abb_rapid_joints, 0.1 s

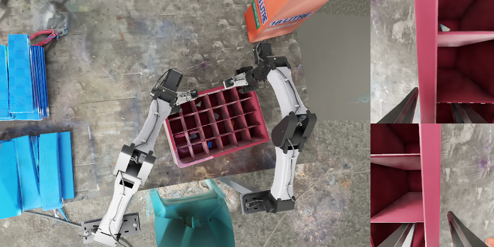R joints -2 156 134 -70 -14 -101, 503 -281 81, -3 26 -97, 99 14 0, 56. L joints -29 153 128 -55 12 51, 453 16 78, 3 -25 -97, -99 -15 1, 56. Camera 301 108 1053, 6 -13 -99, -13 -98 13
T_ROB_R: MoveAbsJ [-1.8,155.6,133.9,-70.2,-14.1,-100.5], vmax, fine, tool0;
T_ROB_R: g_MoveTo 55.7;
T_ROB_L: MoveAbsJ [-29.4,152.6,127.7,-55.3,12.1,50.6], vmax, fine, tool0;
T_ROB_L: g_MoveTo 56.4;

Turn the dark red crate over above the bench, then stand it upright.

T_ROB_R: MoveAbsJ [-1.8,155.2,133.3,-70.5,-14.0,-100.5], vmax, fine, tool0;
T_ROB_R: g_MoveTo 55.6;
T_ROB_L: g_MoveTo 56.3;
